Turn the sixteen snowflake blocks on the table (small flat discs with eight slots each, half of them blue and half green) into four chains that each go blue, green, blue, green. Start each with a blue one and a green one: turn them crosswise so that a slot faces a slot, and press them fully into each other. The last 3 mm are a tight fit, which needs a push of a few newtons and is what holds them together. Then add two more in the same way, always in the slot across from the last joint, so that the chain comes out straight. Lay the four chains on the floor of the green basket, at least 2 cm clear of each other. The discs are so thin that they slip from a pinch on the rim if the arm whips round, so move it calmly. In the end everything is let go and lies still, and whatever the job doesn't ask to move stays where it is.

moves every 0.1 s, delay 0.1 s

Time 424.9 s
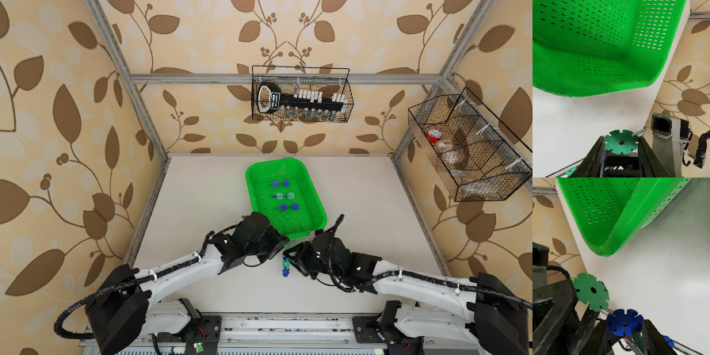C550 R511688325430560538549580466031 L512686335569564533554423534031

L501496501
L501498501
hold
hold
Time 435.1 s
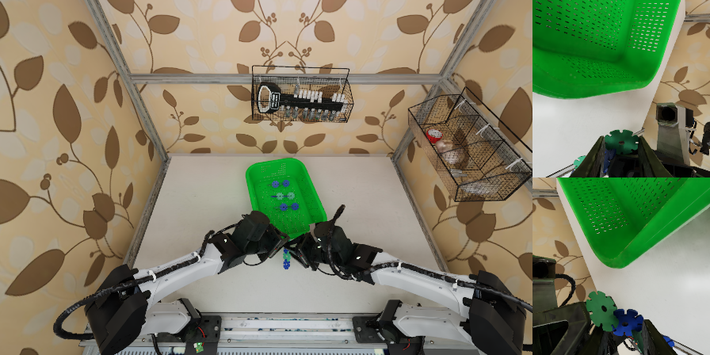C550 R512686330429560536549579464031 L513684336570563535553422534031

R497503503502500499490
R497502503
R497502502
R496502501
R496502501
R496502501
R496502501
R497502501
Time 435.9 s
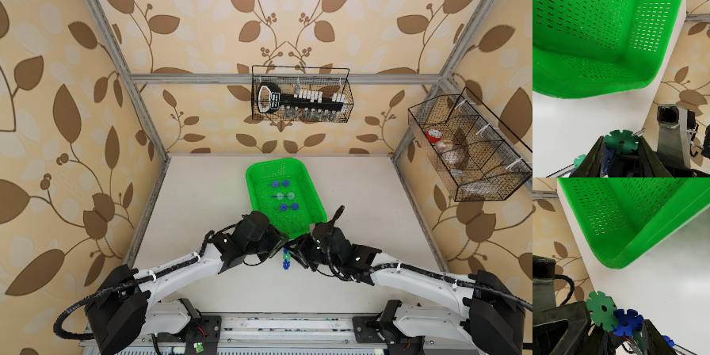C550 R512686330430561538550579465031 L512685336569563534554423534031

R498500502 L501498500
R499499502 L502498500
R499499501 L503497500
L503497499
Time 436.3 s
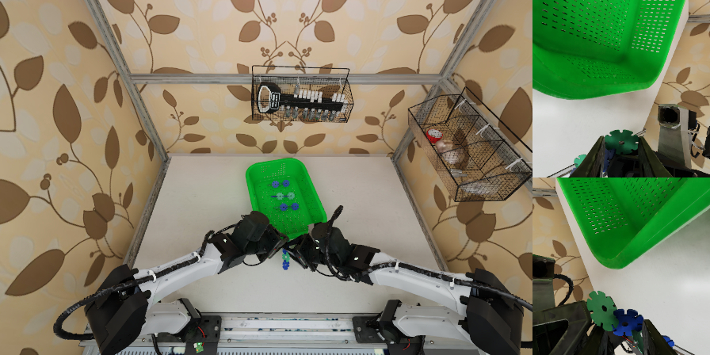C550 R511687330430561537551579465031 L512685336569564534554423534031

L503497499
L503497500
L503497500
L503497500
L503497500
L502497500
L502497500
R501497500 L502497500
R503495500 L502497500
R503497498 L502497500
R502498496 L502497500
R503498496 L502497500
R503498496 L502498500
R504499497 L502498500500501499514
R503499497 L502498499500501500513
R503500496 L501499500500500500509
R505503495 L498501501
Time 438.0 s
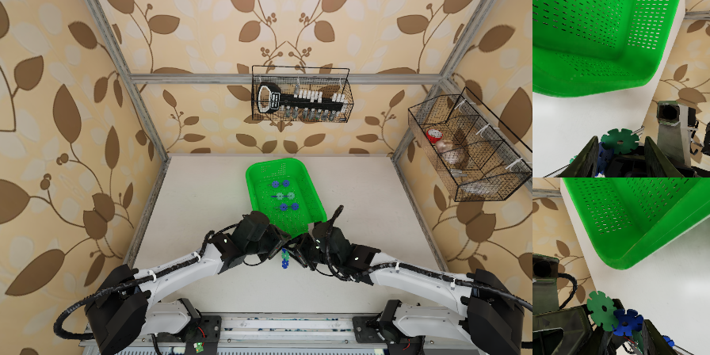C550 R511686330429559538549580467031 L513684336571562534553422533043

R505504495 L497503501
R504505496 L496504501499499502500
R503505497497500498490 L495504502499498503500
R503506498497500498490 L494505502499498503500
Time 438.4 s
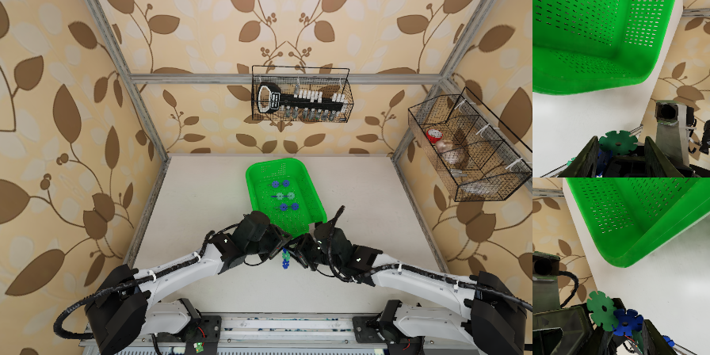C550 R511685330428558538549581467031 L514683335572561533553421532043

R503506498497500498490 L492502502499498503500
R503506498497500498490 L490499502499498502500
R503505499 L486493501500498502508
R503505499 L482486501500498501508
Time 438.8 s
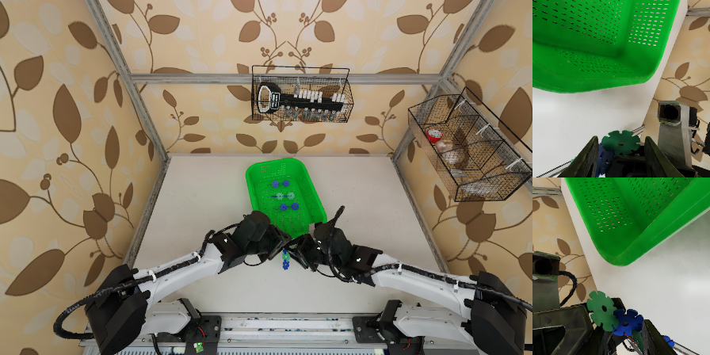C550 R512685329428559537549580467031 L513685334570564531555424534046

R502504499 L477481500502501506505
R502504499 L473478503504502510500
R504498500 L471483503505504516500
R506492502 L467493501504506521500
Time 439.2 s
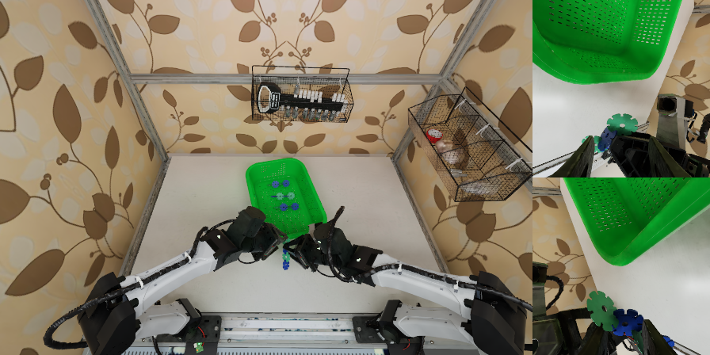C550 R512685329429559537549580466031 L508680334568568529560427533050

R507484510502495493490 L464502499504507524500
R505475517505489490490 L462507500504507526500
R503475522507483485490 L461512501504506528500
R504487520506480481490 L460514502504506529500
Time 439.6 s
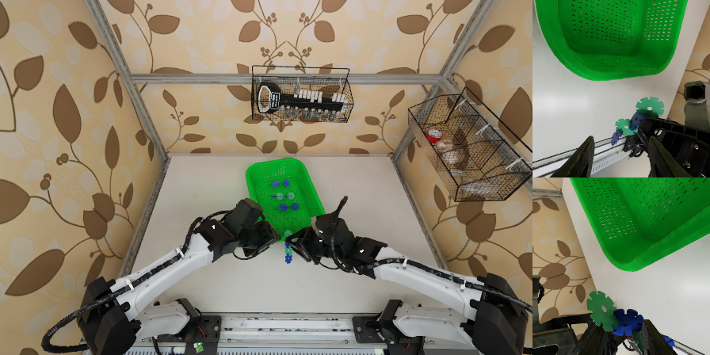C550 R513678334430561537553579470031 L502677332557578524575438524050

R506501517504478477490 L460513502504506529500
R508505515504476476490 L459512503505506529500
R507506517504476476490 L458511503505506529500
R507506517505476477490 L458511503506506529500
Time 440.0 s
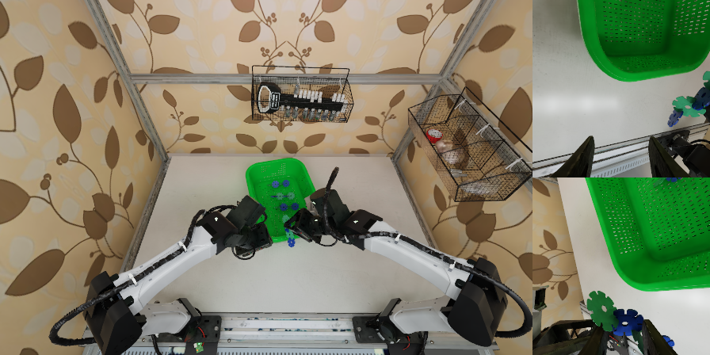C550 R513674344437571531570569485031 L494680331540589521589457515050

R507510515504477478490 L452513502505504525500
R508512514503478479490 L445515501505503521500
R508513510502482482490 L448514501504502517500
R508515511502482482490 L444516498504500513500
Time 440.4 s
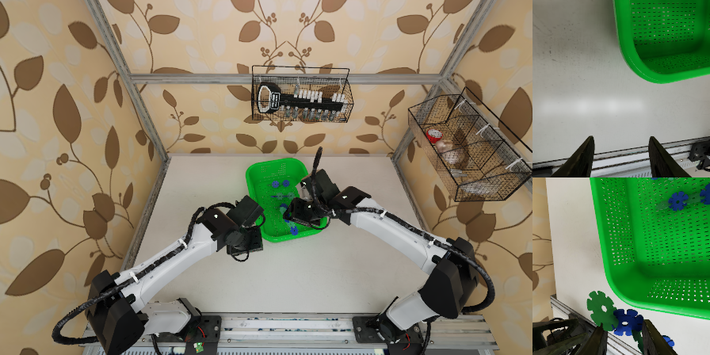C550 R513673351445580525583556504031 L484683330524595521596474508050

R508517513503482481490 L445517497503500509500
R507516513503485483490 L452516497503499508500
R508520514503484482490 L460514497502500506500
R510523514503483480490 L466513497502501505500
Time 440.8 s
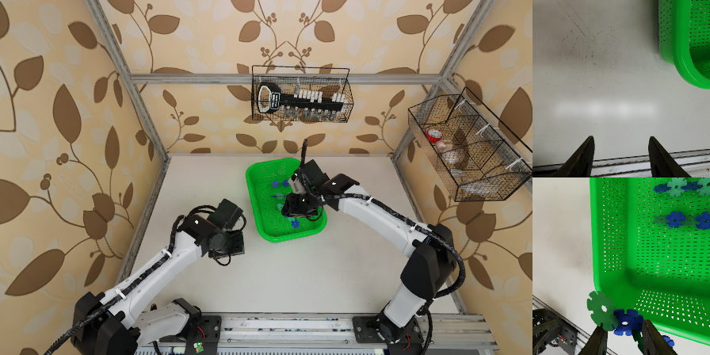C550 R513676356453586521588543520031 L471686330519596523597479509050

R509527518504481478490 L473512497501501504500
R510531517505481477490 L481509498501500504500
R511535514505480476490 L490505499501501504500
R511535511505479476490 L491506499501499504500
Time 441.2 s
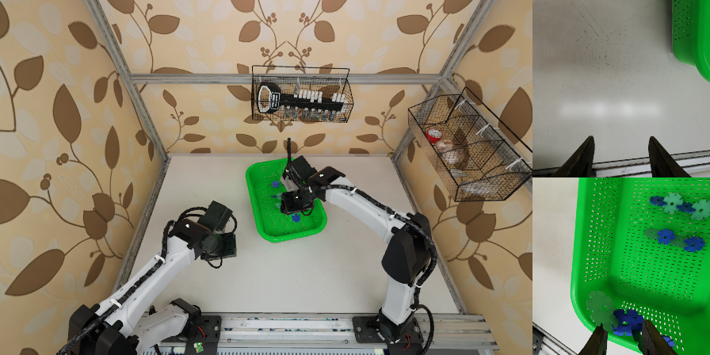C550 R513682363465591520589526537031 L465688329518596523598480507050

R510534510505479476490 L490506499501498504500
R508535508505479476490 L490506500501498504500
R507536505505479476490 L491504500501498503500
R506537503505478476490 L493502502501498502500
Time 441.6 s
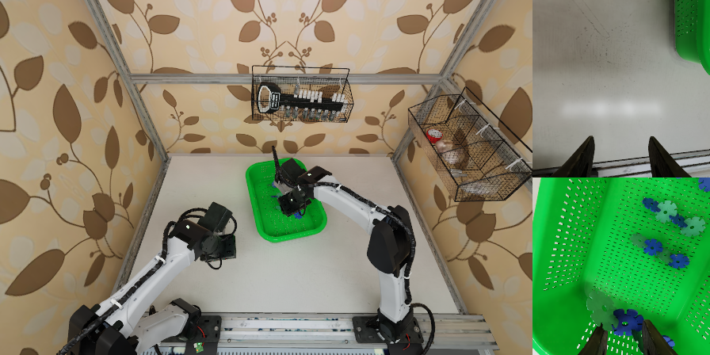C550 R515691368479595521584506554031 L465689328518596522598481506050

R507538503505480478490 L494501502
R506536505505482480490 L497500502
R506532505504486484490
R507532502501491487490
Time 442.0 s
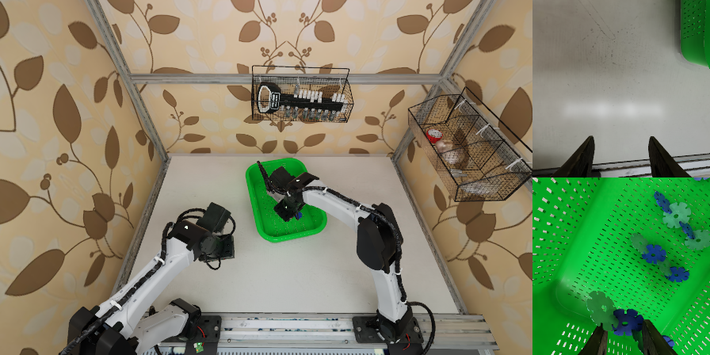C550 R515700370491596525572489568031 L463690329516596523598482507050

R507531499499494490490
R507530497498496492490
R506528496498497494490
R506524495498498494490
